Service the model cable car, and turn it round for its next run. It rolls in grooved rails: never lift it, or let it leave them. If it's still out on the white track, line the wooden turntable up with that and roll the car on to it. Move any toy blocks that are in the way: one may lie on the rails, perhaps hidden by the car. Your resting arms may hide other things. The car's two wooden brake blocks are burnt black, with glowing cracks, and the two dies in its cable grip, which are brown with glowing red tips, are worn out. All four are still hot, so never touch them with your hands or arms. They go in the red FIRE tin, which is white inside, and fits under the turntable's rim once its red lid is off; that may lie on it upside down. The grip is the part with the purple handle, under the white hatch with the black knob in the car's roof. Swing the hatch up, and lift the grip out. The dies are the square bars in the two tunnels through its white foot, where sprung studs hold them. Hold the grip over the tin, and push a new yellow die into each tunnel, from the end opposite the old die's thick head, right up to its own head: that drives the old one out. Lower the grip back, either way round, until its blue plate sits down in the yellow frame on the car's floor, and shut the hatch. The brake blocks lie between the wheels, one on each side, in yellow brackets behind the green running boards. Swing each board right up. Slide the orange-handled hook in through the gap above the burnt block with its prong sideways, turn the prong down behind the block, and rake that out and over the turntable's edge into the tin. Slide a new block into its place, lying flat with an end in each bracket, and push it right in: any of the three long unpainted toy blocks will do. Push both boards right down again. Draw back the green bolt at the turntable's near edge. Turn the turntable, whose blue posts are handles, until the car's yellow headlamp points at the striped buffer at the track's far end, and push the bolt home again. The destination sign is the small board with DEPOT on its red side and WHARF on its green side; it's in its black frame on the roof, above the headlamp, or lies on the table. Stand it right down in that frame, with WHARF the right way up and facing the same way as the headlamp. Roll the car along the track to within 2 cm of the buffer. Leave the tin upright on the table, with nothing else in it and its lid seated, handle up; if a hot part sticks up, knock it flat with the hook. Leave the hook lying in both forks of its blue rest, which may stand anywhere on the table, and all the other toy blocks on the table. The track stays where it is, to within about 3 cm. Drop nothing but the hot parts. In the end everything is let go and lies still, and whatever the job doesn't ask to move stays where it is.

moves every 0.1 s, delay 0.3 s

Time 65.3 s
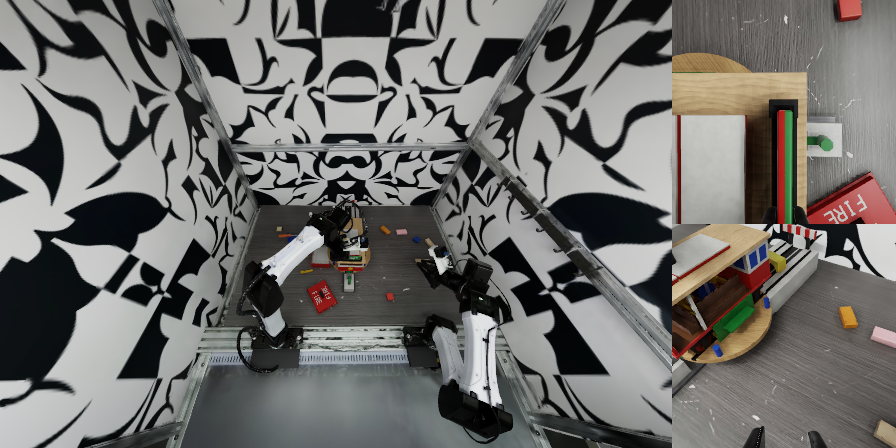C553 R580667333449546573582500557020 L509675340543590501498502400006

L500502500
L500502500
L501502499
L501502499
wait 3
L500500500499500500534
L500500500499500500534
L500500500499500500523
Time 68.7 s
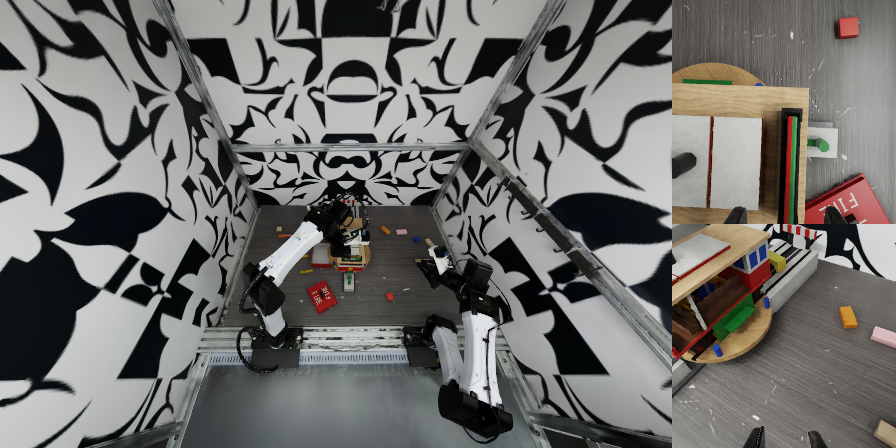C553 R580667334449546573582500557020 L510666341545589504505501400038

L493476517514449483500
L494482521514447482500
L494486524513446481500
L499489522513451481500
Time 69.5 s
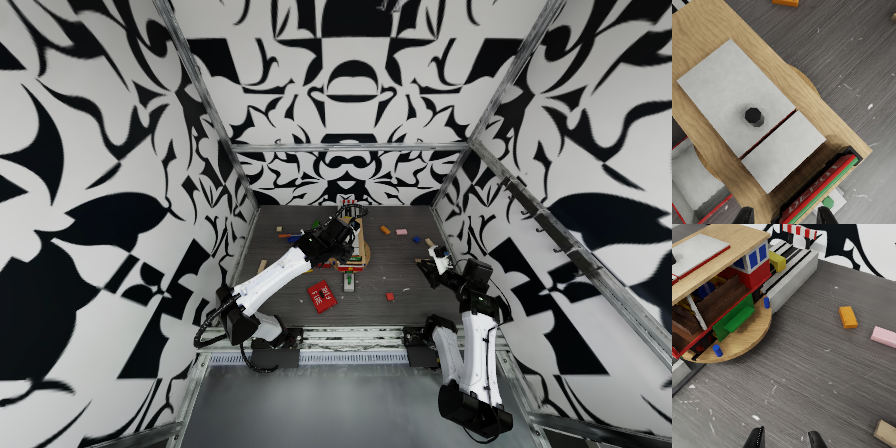C553 R580667334449546573582500557020 L509662343540576551576503435031

L494516528506485496500
L494513522505490498500
L494506517505492499500
L496498513506494498500
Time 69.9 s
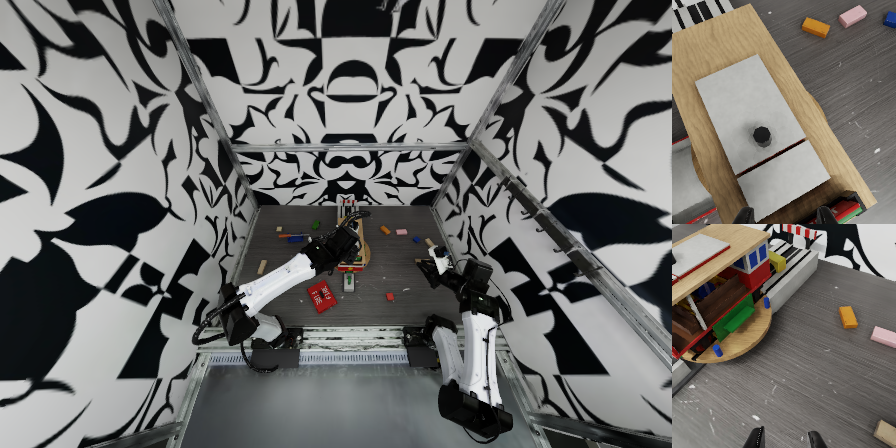C553 R580667334449546573582500557020 L512664346535570562588499452031

L496497512506494498500
L495498511505494499500
L495499510505495499500
L495499508504495499500
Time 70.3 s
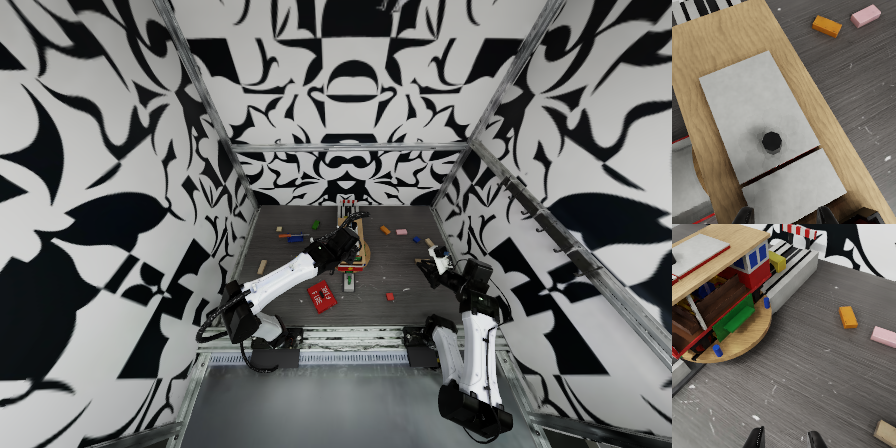C553 R580667334449546573582500557020 L511667348533570564589499455031

L496499506503497499500
L498497504
L499497502
L500498500
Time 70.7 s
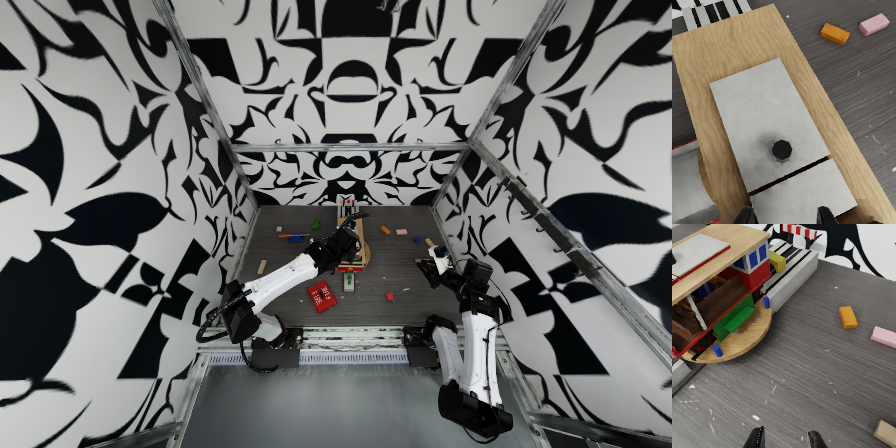C553 R580667334449546573582500557020 L511668350531568567591500458031

L500499498
L500499498
L500499498
L500499498
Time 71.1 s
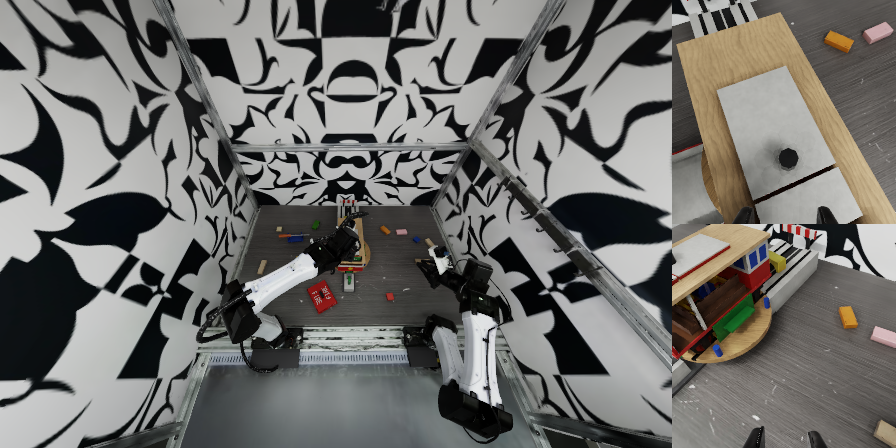C553 R580667334449546573582500557020 L510667351531566568591500459031

L500499498
L500499498
hold
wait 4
L506509509
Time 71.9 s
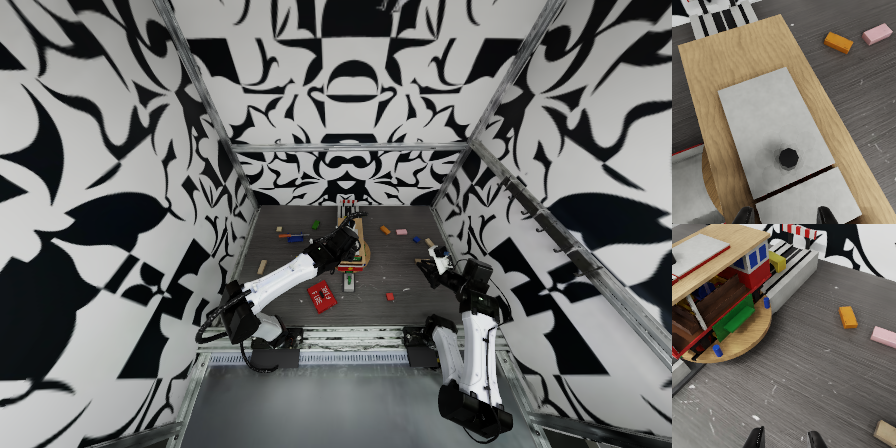C553 R580667334449546573582500557020 L510667351531566569591499459031

L512518518501500500500
L513521521
L512522521
L509516517
L508510515501500499500
L507509512
L506511510
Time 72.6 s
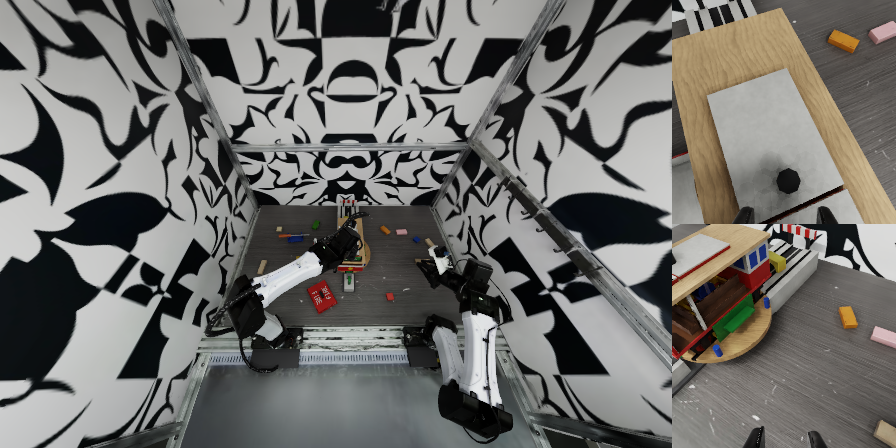C553 R580667334449546573582500557020 L512672355530566569592500460031

L505510509
L504509508499501501500
L504509507
L504508506
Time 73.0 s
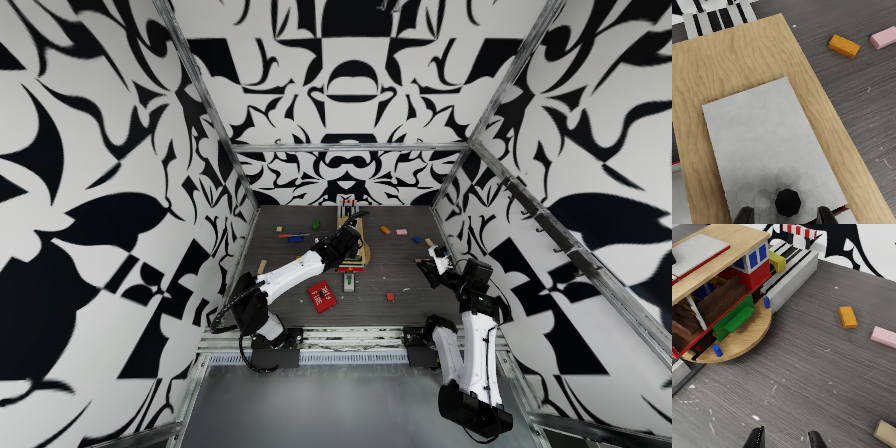C553 R580667334449546573582500557020 L513673357530565569592499461031

L504506505
L504505505
L504505505
L503503505
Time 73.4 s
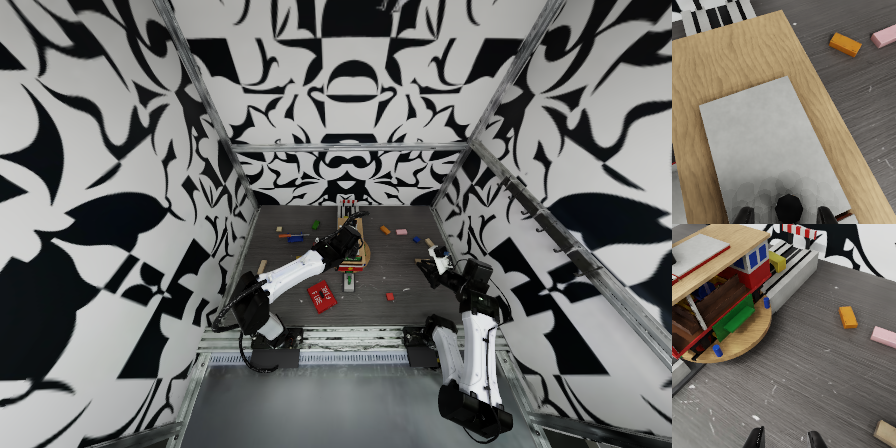C553 R580667334449546573582500557020 L513674358530566569592499461031

L502499504
L502495503
L502494502
L502495502
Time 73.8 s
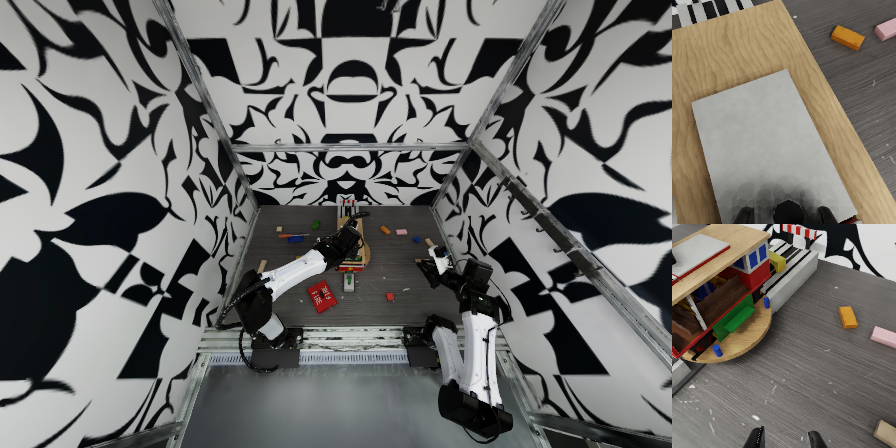C553 R580667334449546573582500557020 L514677358529567568592500460031

L502496502
L501497501
hold
hold
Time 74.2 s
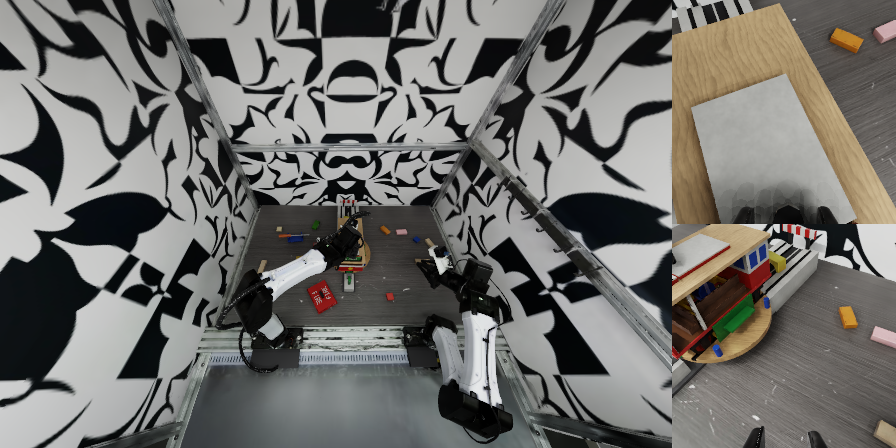C553 R580667334449546573582500557020 L514676359530567568592500460031

hold
L500501500500500500495
L500501500500500500495
L500501500500500500495
L500501500500500500495
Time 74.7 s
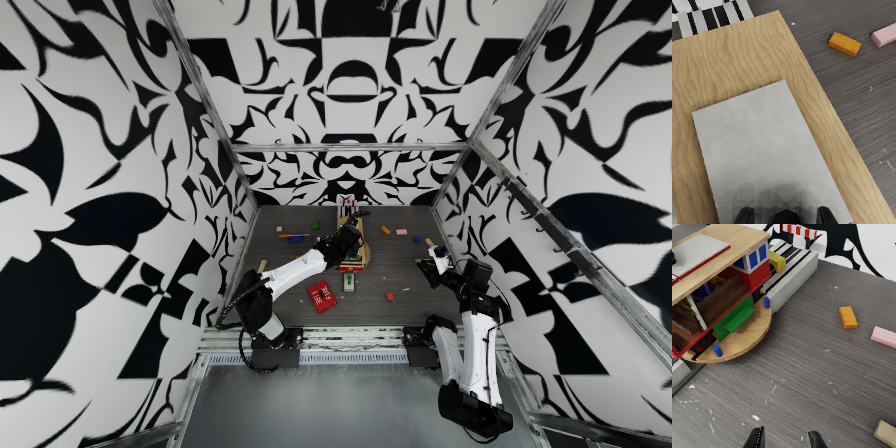C553 R580667334449546573582500557020 L514675359531566568592499460030

L500501500500500500495
L500501500500500500495
L499501500500500501495
L499501499500500501495
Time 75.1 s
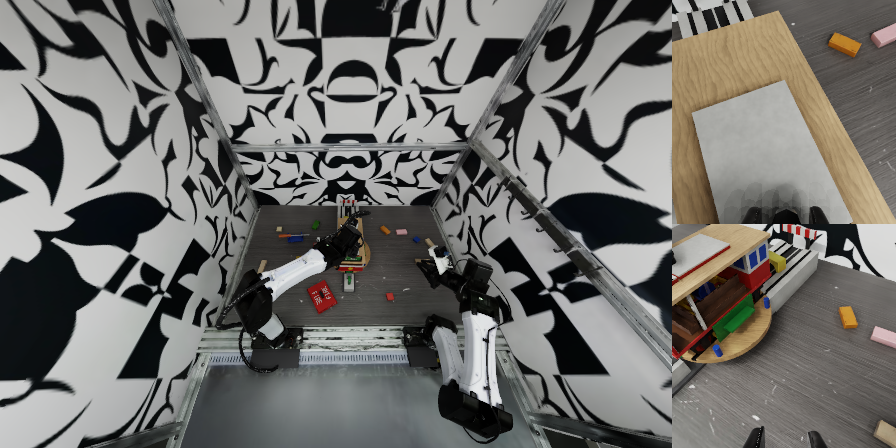C553 R580667334449546573582500557020 L514675359531566569592499460022

L499501499500500501495
L499501499500500501495
L499501500500500501495
L499501500500500501495
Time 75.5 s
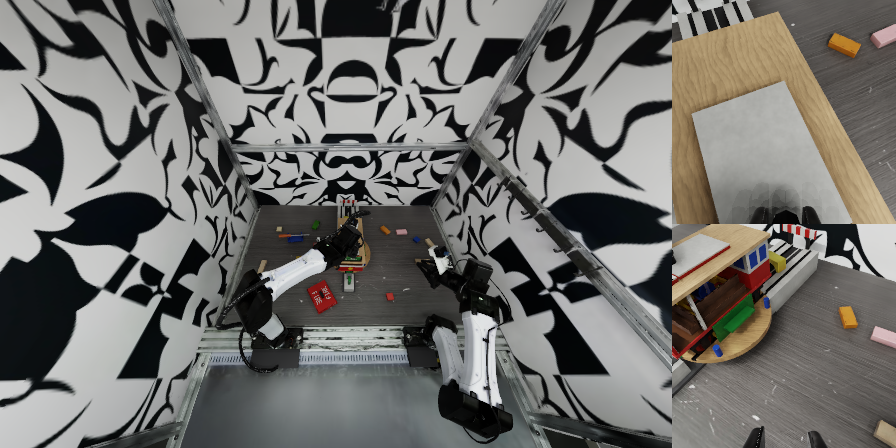C553 R580667334449546573582500557020 L514675359531566569592499460015

L499501500500499501495
L499501500500499501509
hold
hold
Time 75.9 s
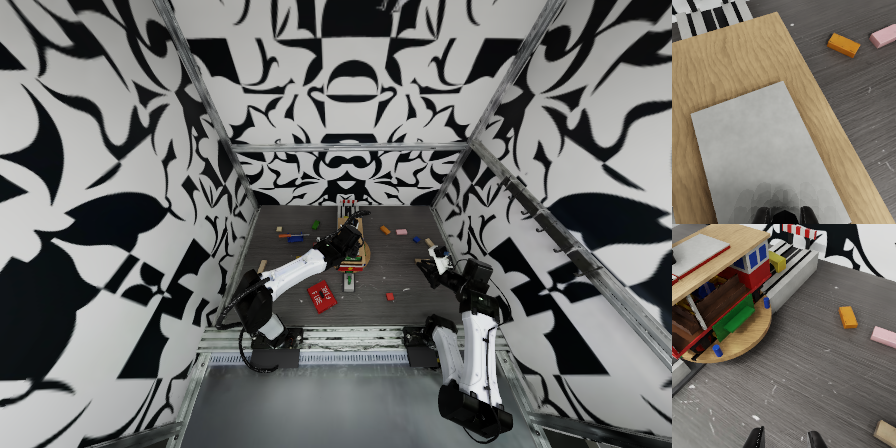C553 R580667334449546573582500557020 L515675359531566569591499460014

hold
L498503495495500501500
L497506490489501501500
L496500491485501499500
L496496493483501497500
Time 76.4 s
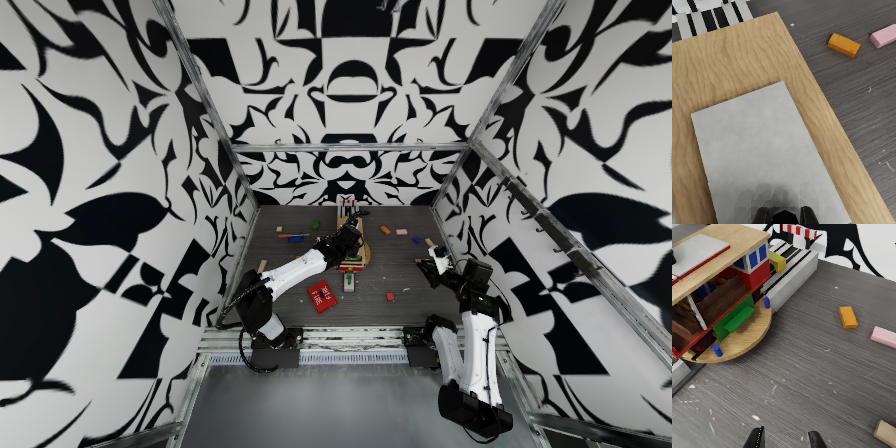C553 R580667334449546573582500557020 L515675359531566569591499460014

L497492495482500496500
L497490496482499495500
L496488498482498494500
L496487499482497493500
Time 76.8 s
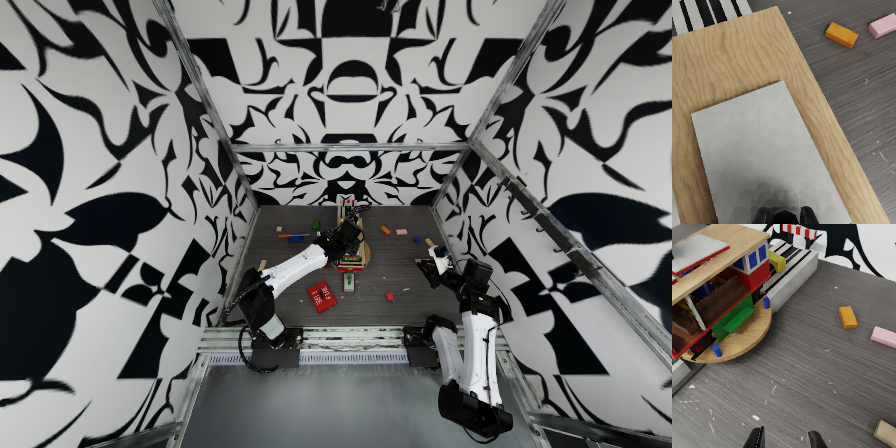C553 R580667334449546573582500557020 L514673359531572562591496459014

L497486502483497493500
L498485505484496493500
L498486507487496493500
L498486507489496494500
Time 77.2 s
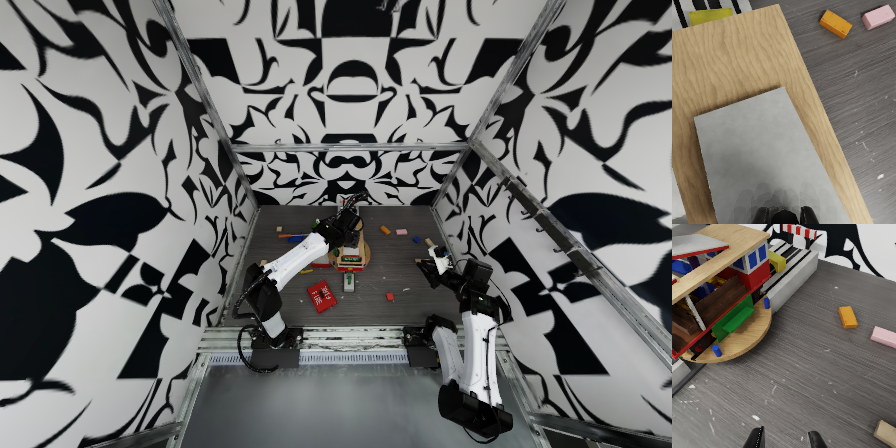C553 R580667334449546573582500557020 L514669361533579552591487462014

L499488505491497494500
L500490505493497495500
L499492502496498495500
L499494499497499496500
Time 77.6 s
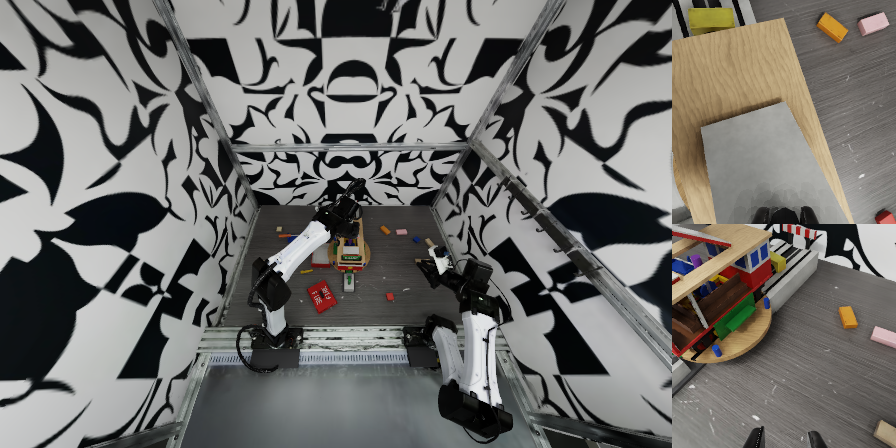C553 R580667334449546573582500557020 L515664366534583545592480466014

L500495498498499496500
L500495498498499496500
L500494498498499496500
L499495498498499496500
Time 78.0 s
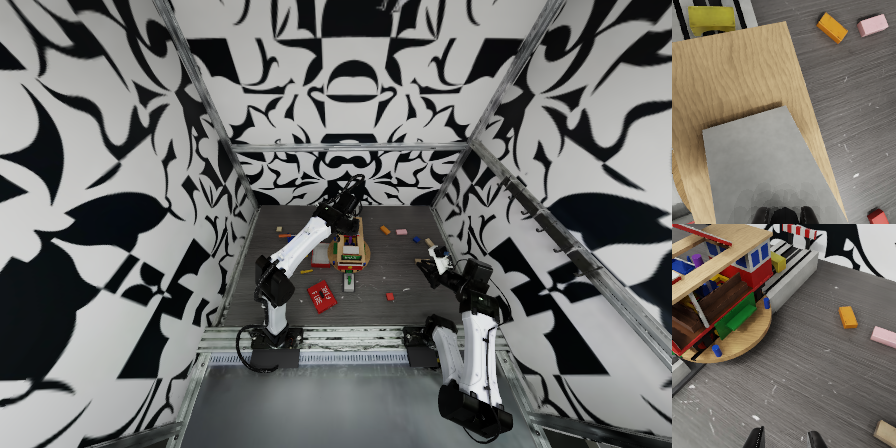C553 R580667334449546573582500557020 L515663367535584543592478468014

L499495498498499497500
L499495498499499497500
L499496498
L500496498
L500496498
L500496498
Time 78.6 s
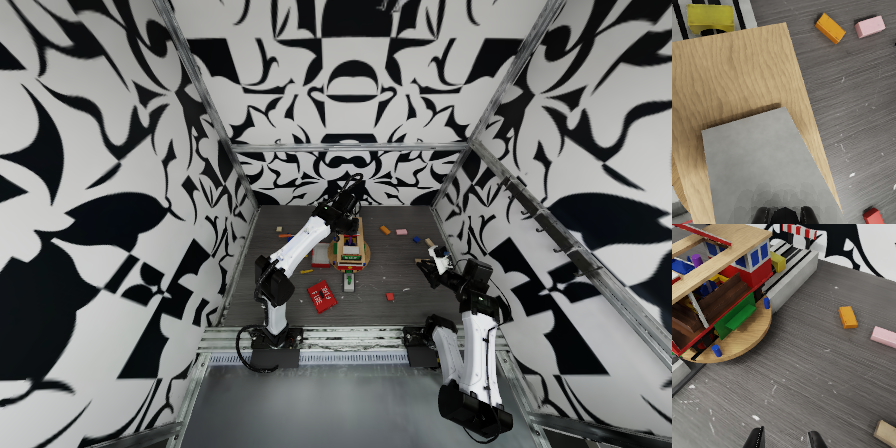C553 R580667334449546573582500557020 L514663367536583542592476469014

L500497498
L500497499
L499497499
L499497499
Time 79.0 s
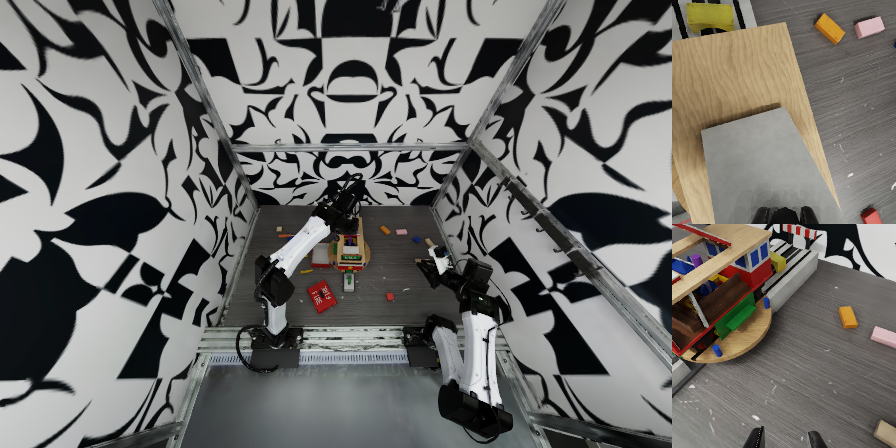C553 R580667334449546573582500557020 L514663367536583542592475470014

L500497499
L500497499
L500497499
L500498500
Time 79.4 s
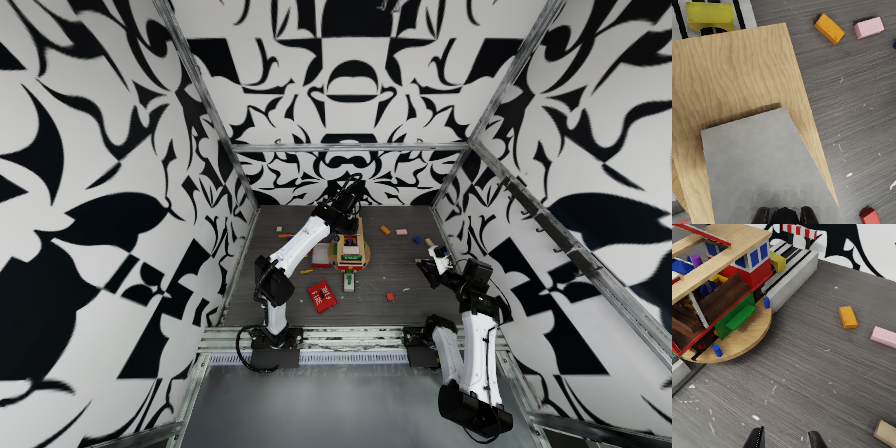C553 R580667334449546573582500557020 L514663367536583541592475470014

hold
hold
hold
hold
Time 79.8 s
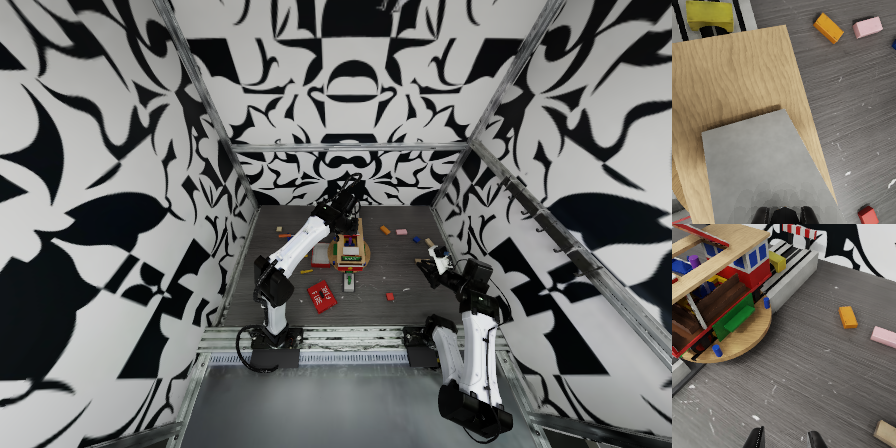C553 R580667334449546573582500557020 L514662367537583541592474470014

L501502501
L501502501
L500502501
L499503499499500502514
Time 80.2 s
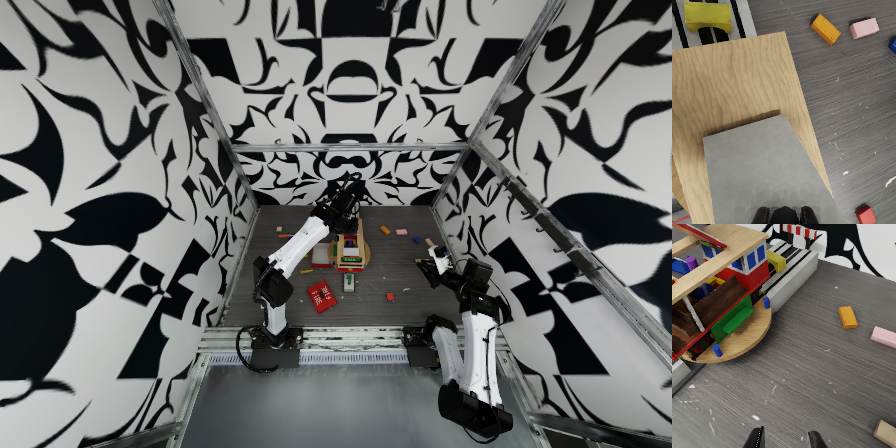C553 R580667334449546573582500557020 L514662367538583541592473470014

L497505498498500503512
L499501496498500503507
L501497495
L502491492499499501500
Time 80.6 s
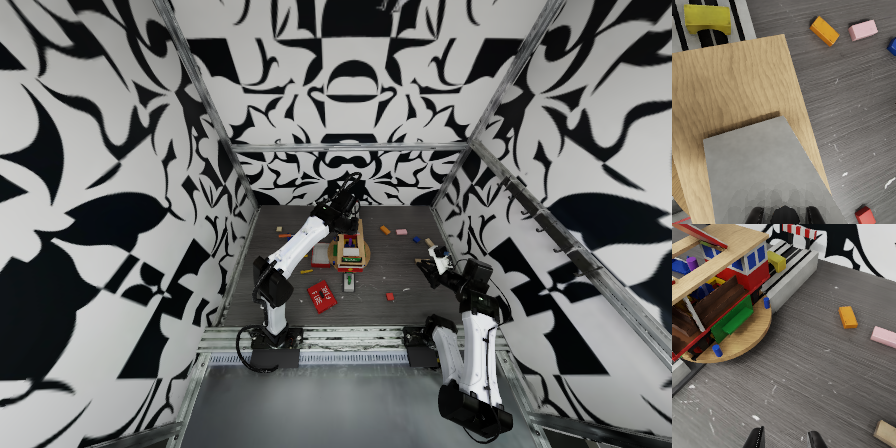C553 R580667334449546573582500557020 L514661367538582542592473470023

L503488491501498500500
L502498473498500501494
L500503458497502502494
L499508464496501503500
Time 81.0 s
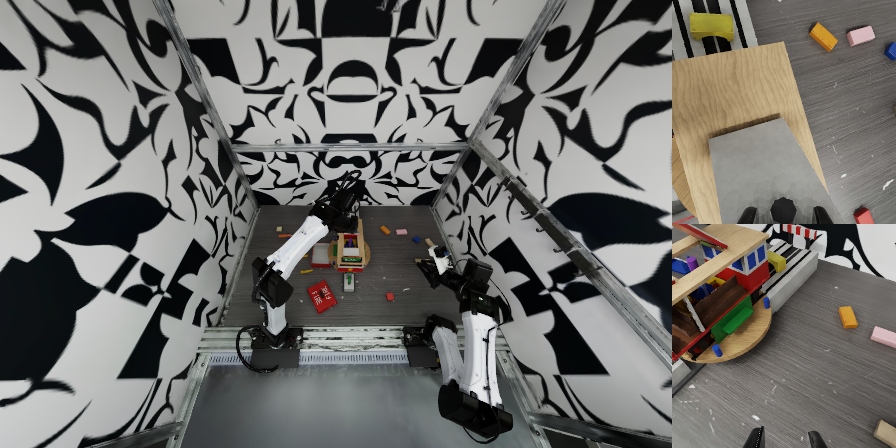C553 R580667334449546573582500557020 L514658367538582544592474470026

L500508481497500502500
L501511497497499503500
L500517501496498504500
L500516501496499504500
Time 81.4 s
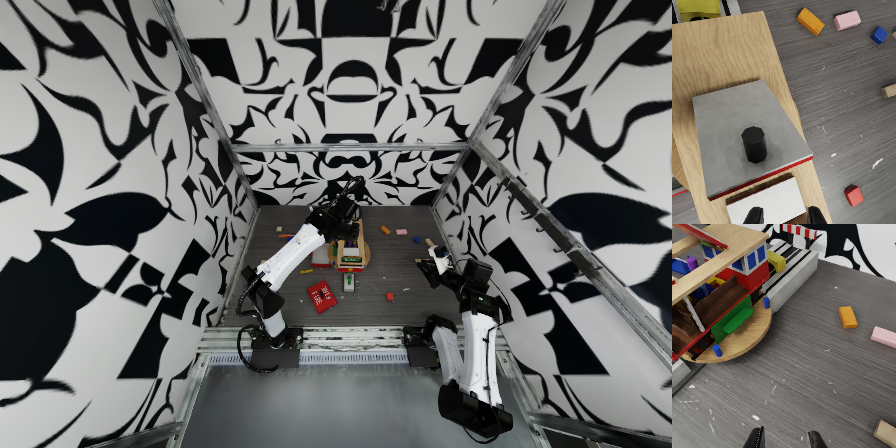C553 R580667334449546573582500557020 L515655356540581543590473467021

L501516501496499503500
L501516500496499503500
L501515500496499503500
L501511501497500503500
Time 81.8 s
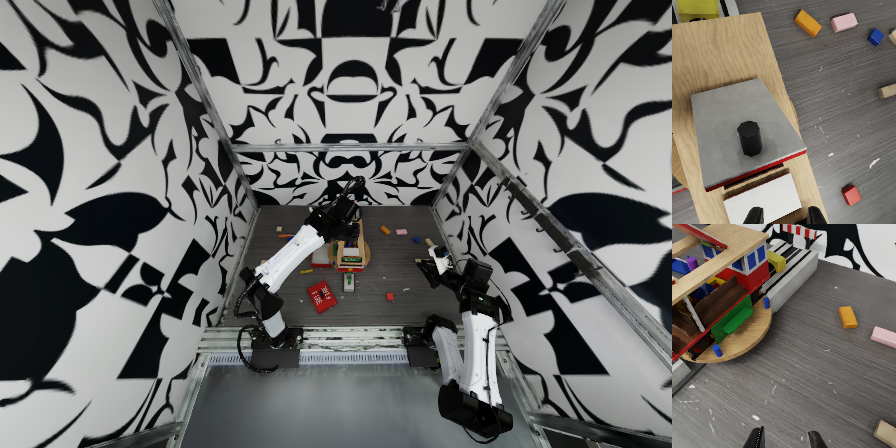C553 R580667334449546573582500557020 L514655355540580544591473467021

L500506500
hold
L499497499
L500496499
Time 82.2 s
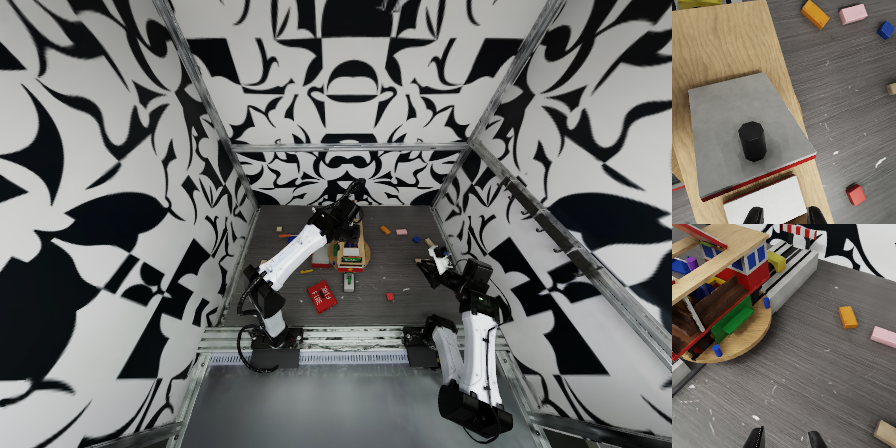C553 R580667334449546573582500557020 L515659356537583542592474469021

L500496500
L500496500
L500496501
L501495500
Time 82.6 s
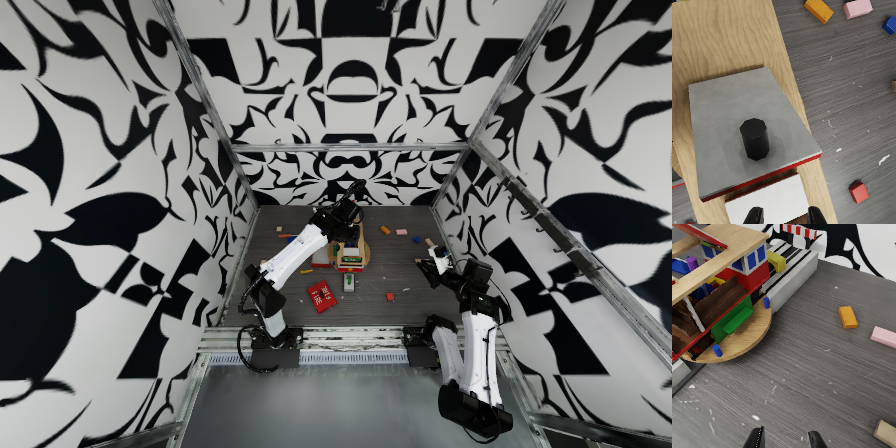C553 R580667334449546573582500557020 L515660355536584541592475470021

L501496500
L501496500
L500497501
L500497500
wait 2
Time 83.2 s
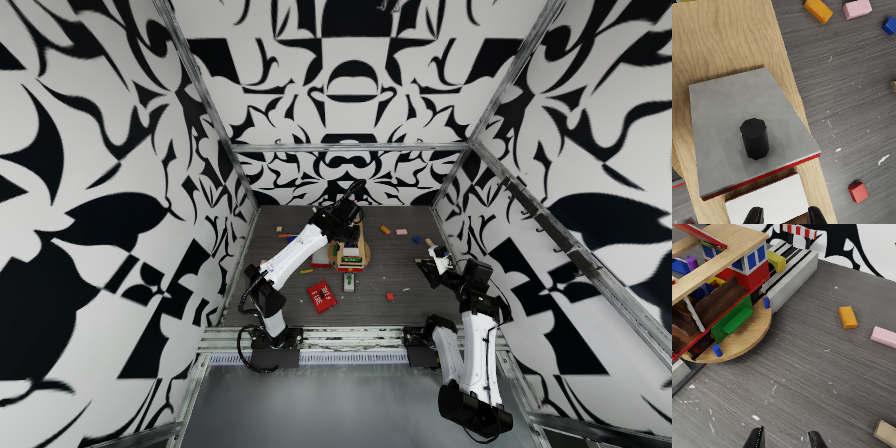C553 R580667334449546573582500557020 L515659355537584541592475469021

hold
L493493500508490501479
L487486499516480502479
L489483484526476502494
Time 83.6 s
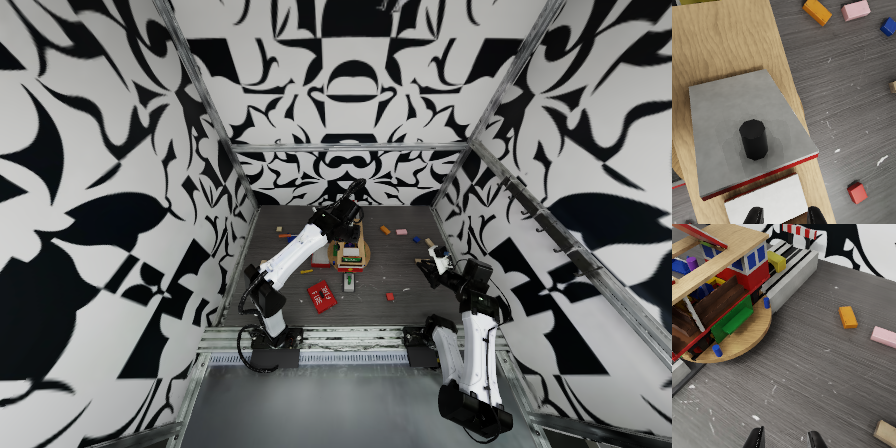C553 R580667334449546573582500557020 L515659356537583541592475469021

L493480473533476501500
L500489480535479501500
L505498495535479500500
L501519518529480503500
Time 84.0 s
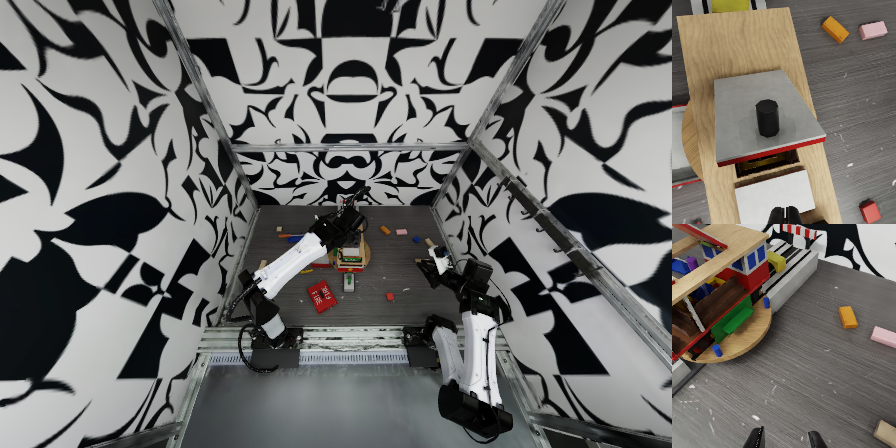C553 R580667334449546573582500557020 L513657350527578556596483477000

L496533531523480505500
L493532534516484505500
L493528530511487504500
L493515521507491502500
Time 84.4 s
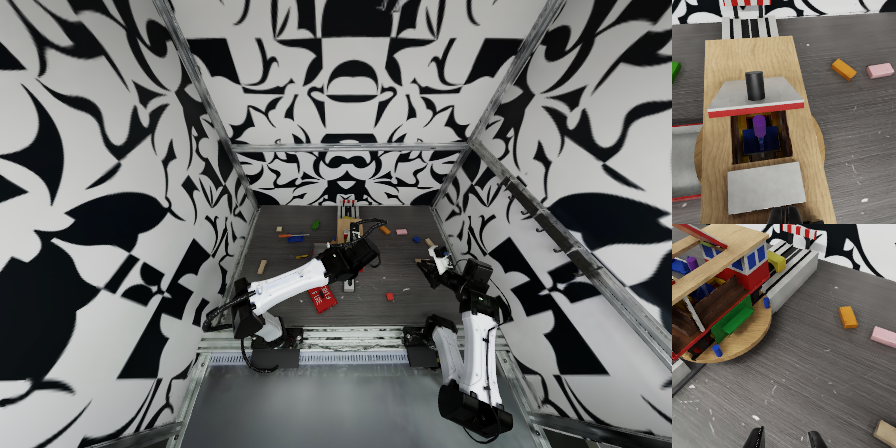C553 R580667334449546573582500557020 L516660344516559579599494484000

L494507513505494501500
L495505507504497502500
L495507505502497503500
L495509504502498503500
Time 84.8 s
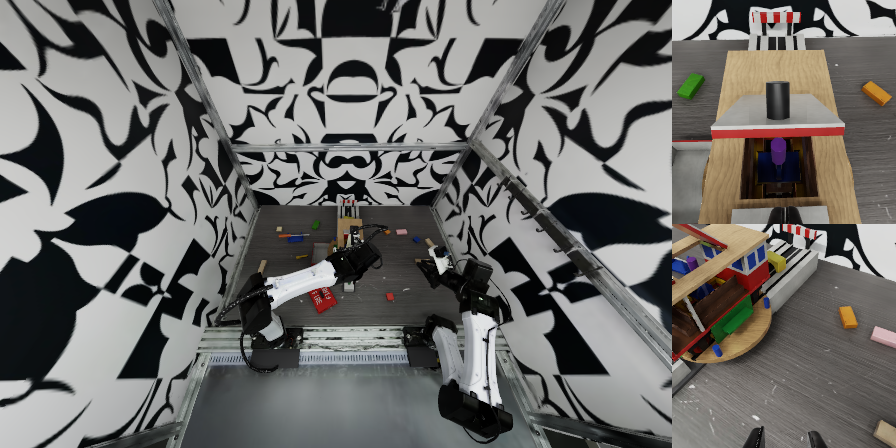C553 R580667334449546573582500557020 L515667351506552585600497495000

L494510504501498503500
L495510503501498503500
L497506503
L499503502
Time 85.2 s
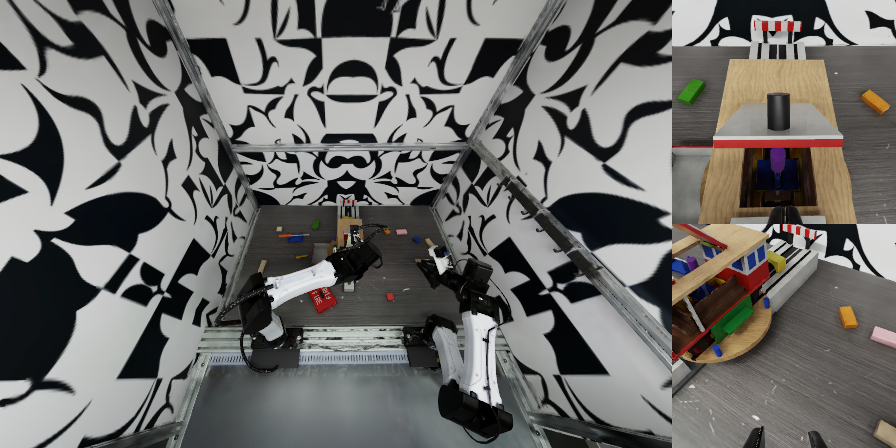C553 R580667334449546573582500557020 L515667352505550587600497496000

L500502500
hold
hold
hold
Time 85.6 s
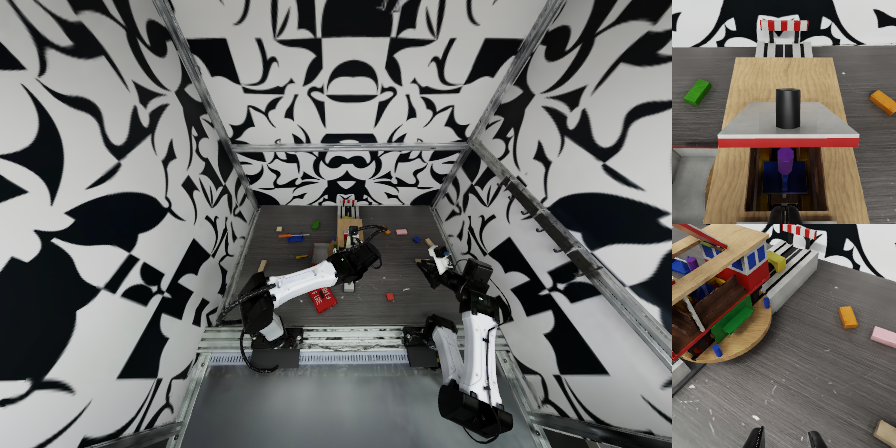C553 R580667334449546573582500557020 L514668352503549587600499497000

L502500507
L504498515500502501500
L504497522
L505493524500502500500
L508485522501503498500
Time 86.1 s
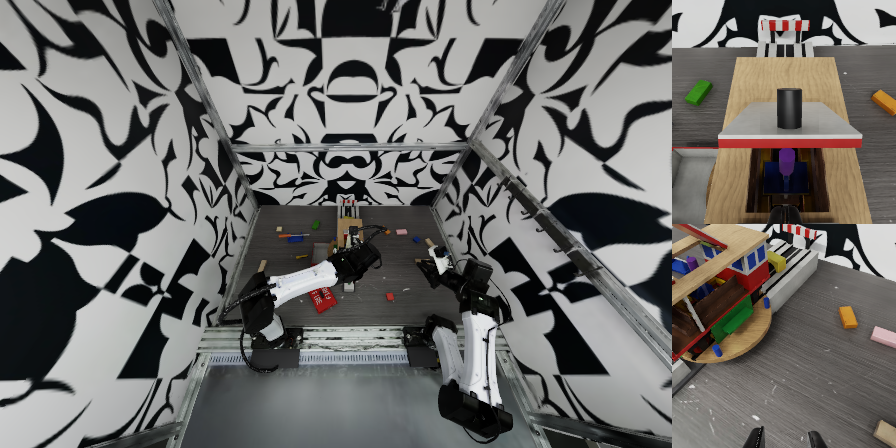C553 R580667334449546573582500557020 L514669353502549587600500498000

L510480520501503497500
L511473520502504496500
L512469521502504496500
L511469523503504496500
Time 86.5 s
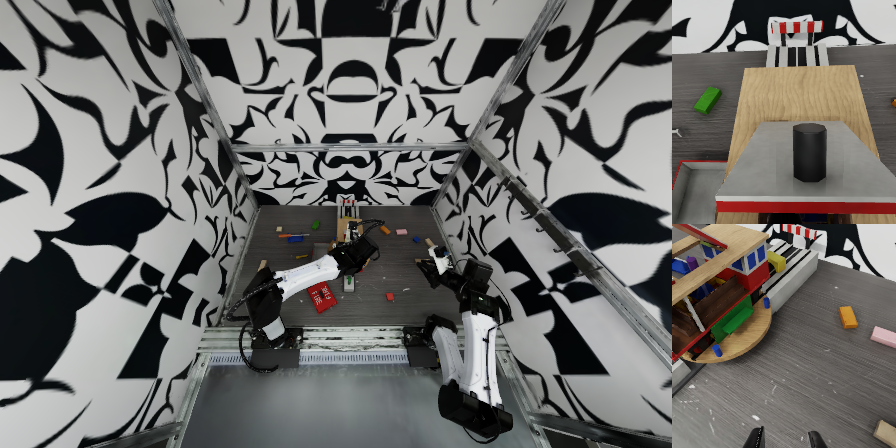C553 R580667334449546573582500557020 L512670361498549587600505499000

L511471524503504496500
L510476527503504496500
L511477529504504495500
L511480531504504495500
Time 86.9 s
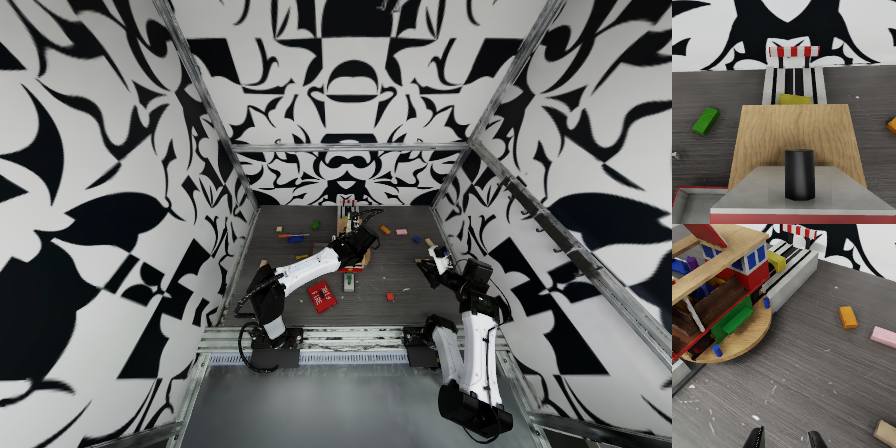C553 R580667334449546573582500557020 L513664368499547588600504499000

L512482532505504494500
L511487532505504495500
L510490531505504495500
L510492526504504495500
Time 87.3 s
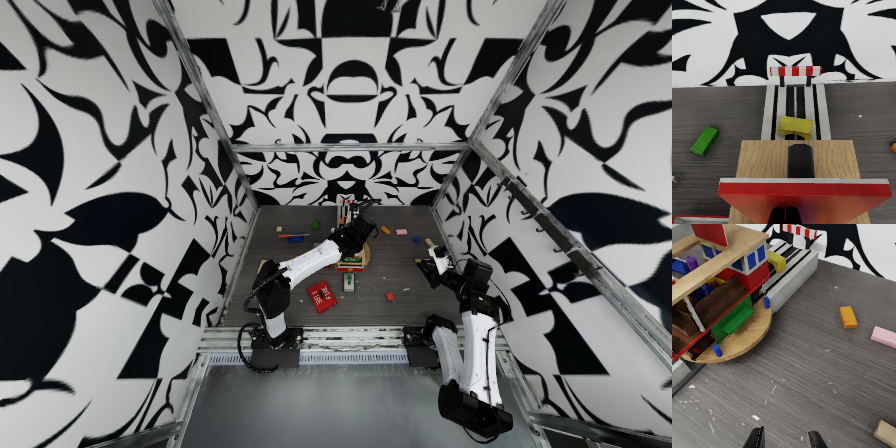C553 R580667334449546573582500557020 L513661377498545589600504500000

L511492522504504495500
L511491516504504495500
L511490512503503495500
L510487508503503494500
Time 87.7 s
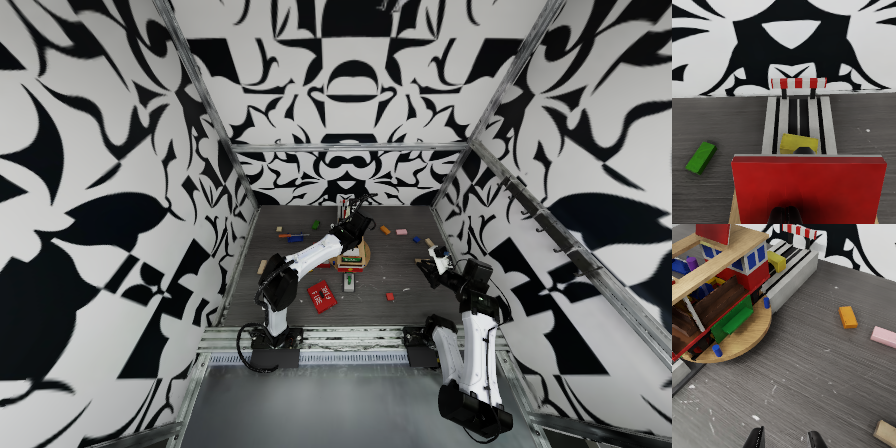C553 R580667334449546573582500557020 L513665386497544590600505501000

L510485506503503494500
L509484505503503494500
L509485504503503494500
L509485504502504495500
